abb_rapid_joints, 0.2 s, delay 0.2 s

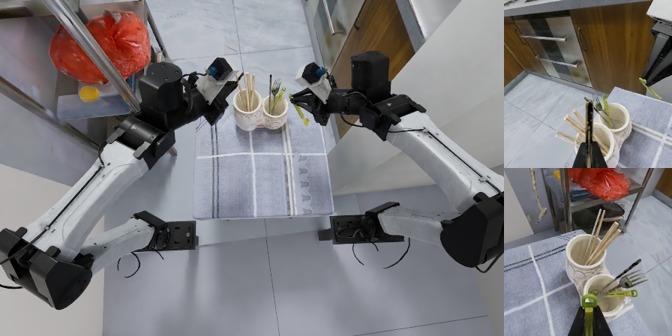R joints 20 76 56 -19 -36 -30, 315 -86 227, 38 77 -50, 91 -41 6, 8. L joints -30 67 55 -9 18 22, 313 73 294, 62 -70 -35, -78 -57 -25, 5. Camera -43 43 804, 30 -2 -96, -4 -100 1
T_ROB_R: MoveAbsJ [20.1,76.4,56.5,-18.8,-36.4,-30.0], vmax, fine, tool0;
T_ROB_R: g_MoveTo 8.1;
T_ROB_L: MoveAbsJ [-29.6,66.8,54.9,-9.1,17.8,21.7], vmax, fine, tool0;
T_ROB_L: g_MoveTo 5.0;

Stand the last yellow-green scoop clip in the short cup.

T_ROB_R: MoveAbsJ [25.3,82.8,52.9,15.7,-20.4,3.6], vmax, fine, tool0;
T_ROB_R: g_MoveTo 0.0;
T_ROB_L: g_MoveTo 0.0;
